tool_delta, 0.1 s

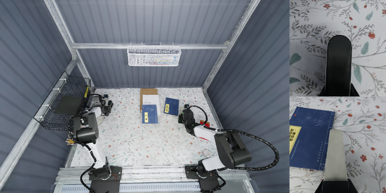R 306 839 481, 10 63 77, 99 -2 -12, 24. L -319 864 572, 9 79 61, 99 -3 -10, 28. Camera 913, 0 78 63, 100 0 0

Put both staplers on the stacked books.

R510499496500504502495 L533497482502511502495
